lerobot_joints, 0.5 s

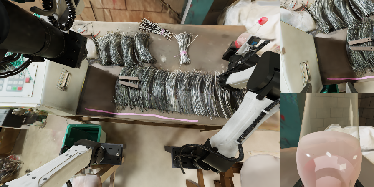R joints -28 141 70 73 -9 0, 543 -469 78, 94 -33 3, -33 -94 1, 51. L joints -9 72 97 -82 -11 11, 270 200 323, 55 11 -83, -21 -94 -26, 46. Camera 60 16 552, 37 4 -93, 4 -100 -3
{"right_j1.pos": -27.9, "right_j2.pos": 140.8, "right_j3.pos": 69.8, "right_j4.pos": 73.1, "right_j5.pos": -8.7, "right_j6.pos": 0.1, "right_grip.pos": 54, "left_j1.pos": -8.8, "left_j2.pos": 72.4, "left_j3.pos": 97.0, "left_j4.pos": -81.9, "left_j5.pos": -11.0, "left_j6.pos": 11.3, "left_grip.pos": 49}

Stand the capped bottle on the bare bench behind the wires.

{"right_j1.pos": -27.9, "right_j2.pos": 141.0, "right_j3.pos": 69.6, "right_j4.pos": 72.4, "right_j5.pos": -8.5, "right_j6.pos": 0.4, "right_grip.pos": 95, "left_j1.pos": -8.8, "left_j2.pos": 72.4, "left_j3.pos": 97.0, "left_j4.pos": -81.9, "left_j5.pos": -11.0, "left_j6.pos": 11.3, "left_grip.pos": 49}
